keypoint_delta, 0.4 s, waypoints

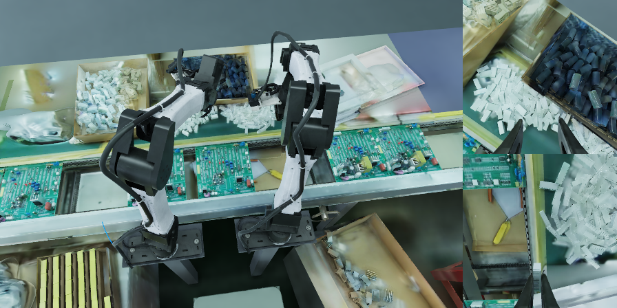R 156 763 568, -13 99 -1, -7 0 100, 6. L -122 725 615, -32 72 61, 75 -20 63, 34. Camera 1106, 0 87 49, 100 -1 0

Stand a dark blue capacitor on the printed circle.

R500504497500500503501500490 L507510548518482517506460551
